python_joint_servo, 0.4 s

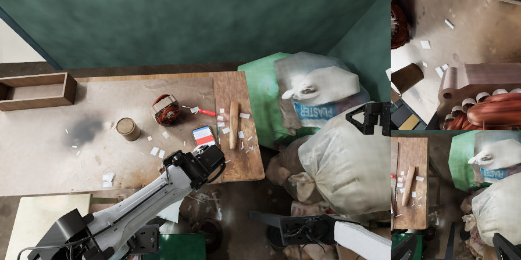R joints -12 77 98 -83 -7 -11, 280 -347 321, 48 2 -88, 2 -100 -2, 95. L joints -52 96 61 -59 -31 6, 234 150 89, 38 36 -85, -76 -41 -51, 31. Camera 113 78 727, 35 -2 -94, -5 -100 0
right.servo_j([-0.203, 1.341, 1.704, -1.448, -0.115, -0.191])
right.gripper.move(0.095)
left.servo_j([-0.916, 1.673, 1.070, -1.031, -0.543, 0.098])
left.gripper.move(0.031)

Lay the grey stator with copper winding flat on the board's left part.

left.servo_j([-0.779, 1.617, 1.253, -1.116, -0.398, 0.277])
left.gripper.move(0.000)
